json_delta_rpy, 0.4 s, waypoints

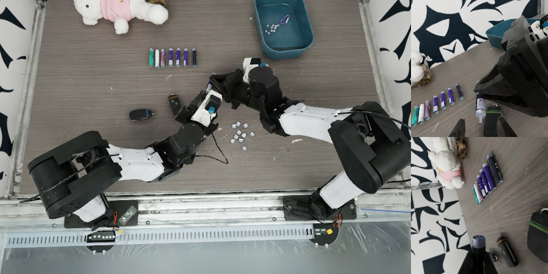R 356 -20 101, 59 70 -41, -29 -28 -91, 11. L 293 7 123, 92 -33 -19, -38 -86 -33, 34. Camera -44 26 861, 29 -2 -96, -3 -100 1

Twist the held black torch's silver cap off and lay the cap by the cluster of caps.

{"right": {"position": {"x": 1.2, "y": -0.8, "z": 1.1}, "rotation": {"roll": 0.2, "pitch": -0.4, "yaw": -0.4}, "grip": 0.00}, "left": {"position": {"x": 16.7, "y": -1.6, "z": -11.2}, "rotation": {"roll": -0.7, "pitch": 0.9, "yaw": -0.1}, "grip": 0.37}}
